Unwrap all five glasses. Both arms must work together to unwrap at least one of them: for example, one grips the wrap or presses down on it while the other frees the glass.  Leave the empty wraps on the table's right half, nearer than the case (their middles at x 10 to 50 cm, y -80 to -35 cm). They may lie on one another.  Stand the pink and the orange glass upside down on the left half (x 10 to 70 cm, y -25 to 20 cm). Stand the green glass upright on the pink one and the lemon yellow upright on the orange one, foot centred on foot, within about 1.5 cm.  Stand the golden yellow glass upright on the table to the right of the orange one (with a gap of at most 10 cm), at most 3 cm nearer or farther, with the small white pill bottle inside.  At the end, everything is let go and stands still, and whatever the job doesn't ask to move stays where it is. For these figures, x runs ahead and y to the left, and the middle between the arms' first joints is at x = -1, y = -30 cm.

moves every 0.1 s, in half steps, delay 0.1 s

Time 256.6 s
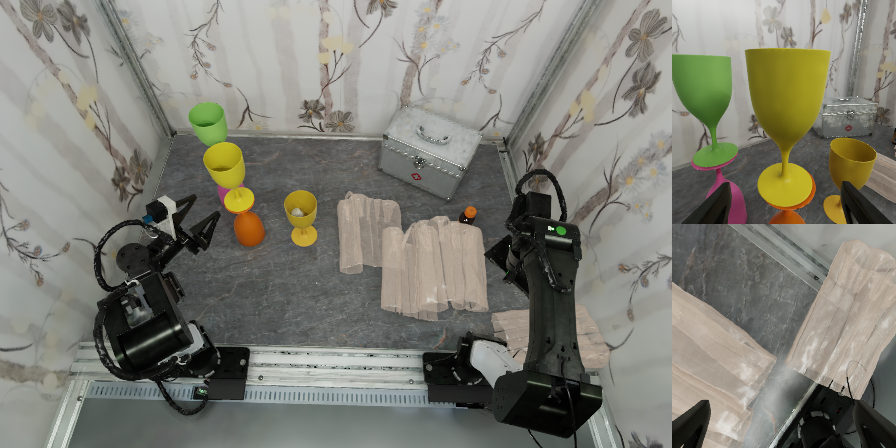C558 R604690333534594509551490415093 L433679373561489579579498439075

R549520469487544498500
R537518475488534499500
R530514480491528498500
R528512483492524497500
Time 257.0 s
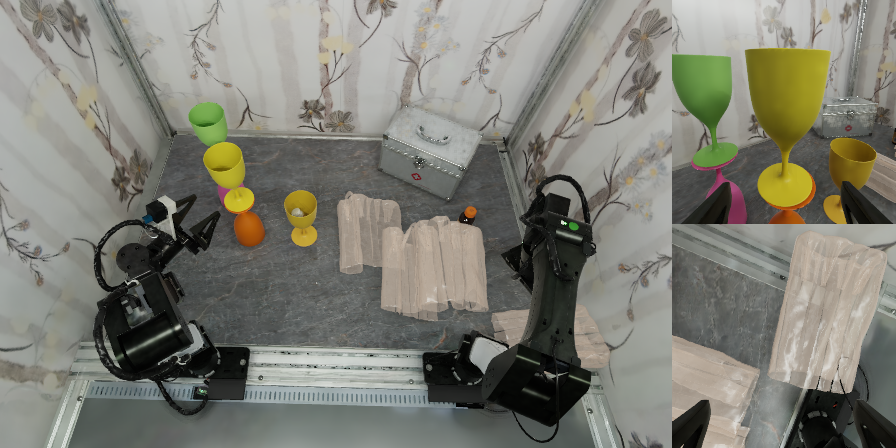C558 R611692329535594498532486406093 L433679373561489579579498439075

R526512485494522498500
R525510487494520498500
R525508487494520498500
R518508489494514498500
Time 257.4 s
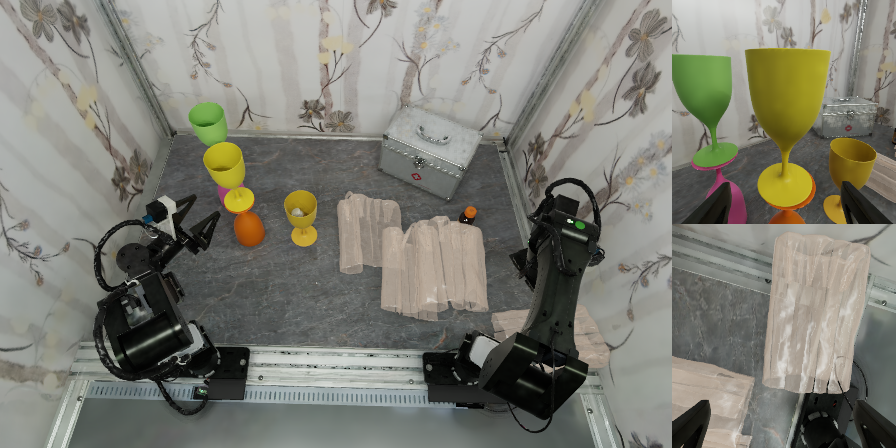C558 R614693328535593493523484404093 L433679373561489579579498439075

R519506492494514498500
R519506492497516498500
R519504492497514498500
R515502494497510498500
